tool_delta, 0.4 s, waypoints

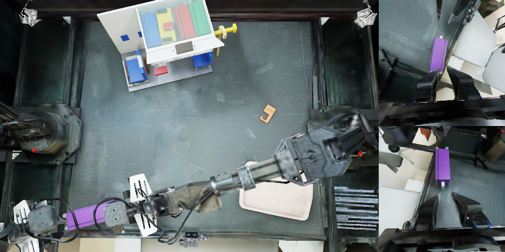R -189 764 -97, -69 71 -15, -24 -2 97, 30. L -340 719 -145, 43 90 -1, 45 -23 -87, 20. Camera 867, -1 99 17, 100 1 0

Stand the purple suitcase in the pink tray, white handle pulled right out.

R503492501502501501501 L500500500500500500501
